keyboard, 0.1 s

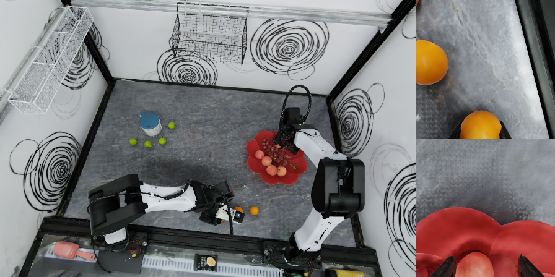R 350 835 434, 25 92 31, 81 -2 -58, 57. L 60 880 142, 38 91 -15, -36 0 -93, 30. Camera 896, 2 88 48, 100 -2 0

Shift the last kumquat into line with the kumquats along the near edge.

R> a2 r13 s4 L> a1 r6 x14
